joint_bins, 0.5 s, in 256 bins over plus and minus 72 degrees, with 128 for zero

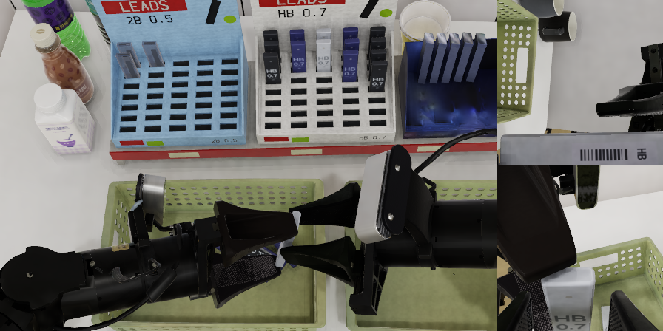R joints 33 79 -64 73 50 -82, 218 31 292, 7 94 -34, 99 -12 -13, 34. L joints -26 58 -41 -84 45 6, 208 56 280, 33 -91 -24, 10 -22 97, 87. Camera -3 -3 879, 44 14 -89, 10 -99 -10

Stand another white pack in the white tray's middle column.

129 128 128 129 127 128 90 128 128 128 128 128 128 196
